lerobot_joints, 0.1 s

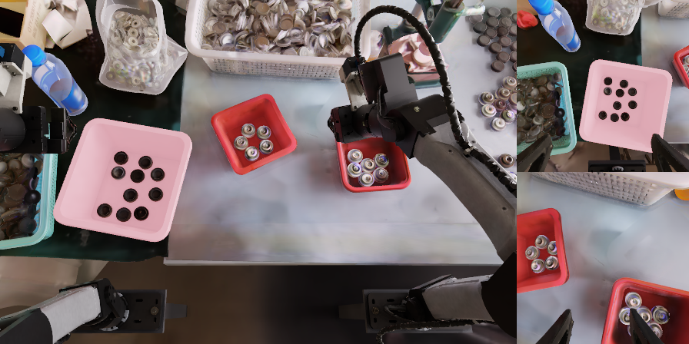R joints 21 89 70 -41 -4 7, 357 -159 162, 44 25 -86, 28 -95 -13, 53. L joints 12 77 97 -85 5 12, 268 352 312, 44 0 -90, -2 -100 -1, 93. Camera -2 9 863, 34 0 -94, 0 -100 -1
{"right_j1.pos": 21.2, "right_j2.pos": 89.0, "right_j3.pos": 70.1, "right_j4.pos": -41.1, "right_j5.pos": -3.9, "right_j6.pos": 7.5, "right_grip.pos": 57, "left_j1.pos": 11.9, "left_j2.pos": 76.6, "left_j3.pos": 97.0, "left_j4.pos": -85.0, "left_j5.pos": 5.0, "left_j6.pos": 12.2, "left_grip.pos": 100}

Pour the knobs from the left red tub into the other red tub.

{"right_j1.pos": 24.0, "right_j2.pos": 94.0, "right_j3.pos": 69.6, "right_j4.pos": -33.2, "right_j5.pos": -5.7, "right_j6.pos": 9.1, "right_grip.pos": 56, "left_j1.pos": 11.9, "left_j2.pos": 76.6, "left_j3.pos": 97.0, "left_j4.pos": -85.0, "left_j5.pos": 5.0, "left_j6.pos": 12.2, "left_grip.pos": 100}
